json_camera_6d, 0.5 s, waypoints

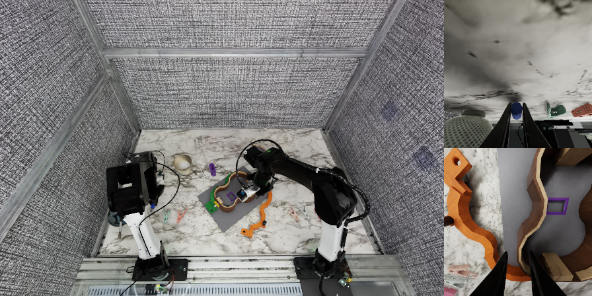R 146 204 882, -13 71 69, -61 -61 51, 31. L -314 252 909, -4 86 50, 99 10 -9, 16. Camera 880, 0 -64 -77
{"right": {"position": [0.146, 0.204, 0.882], "rotation": [-0.785, 0.350, -0.511, -0.605, -0.610, 0.512], "gripper": 0.031}, "left": {"position": [-0.314, 0.252, 0.909], "rotation": [0.124, -0.495, 0.860, 0.991, 0.099, -0.086], "gripper": 0.016}}

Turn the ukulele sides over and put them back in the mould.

{"right": {"position": [0.140, 0.213, 0.891], "rotation": [-0.786, 0.350, -0.509, -0.603, -0.618, 0.505], "gripper": 0.032}, "left": {"position": [-0.314, 0.252, 0.909], "rotation": [0.124, -0.494, 0.861, 0.991, 0.098, -0.087], "gripper": 0.000}}
